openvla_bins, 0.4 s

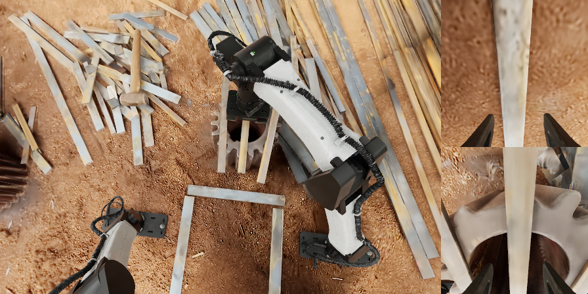R 71 -79 621, 4 29 96, 99 10 -7, 54. L 7 490 571, 9 31 95, -11 95 -30, 53. Camera 727, -6 -30 -95

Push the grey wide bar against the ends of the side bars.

128 128 128 128 128 128 147 128 128 129 129 128 129 145
